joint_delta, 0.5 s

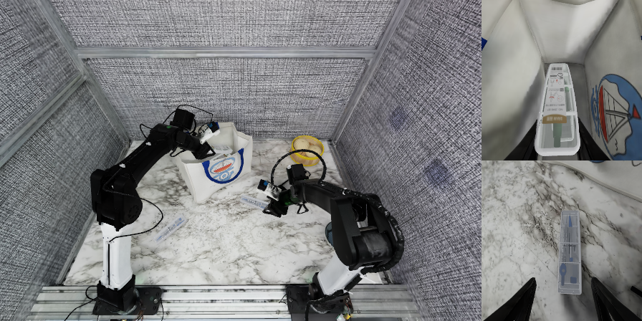R joints 8 99 53 -26 -34 -55, 323 -169 52, 17 58 -79, 93 -36 -6, 68. L joints -18 127 119 -47 22 31, 513 72 176, 38 -52 -77, -82 -57 -2, 40. Camera -58 -56 795, 64 0 -77, -1 -100 0

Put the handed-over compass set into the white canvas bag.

R500499495523510494499 L499484459520502474460
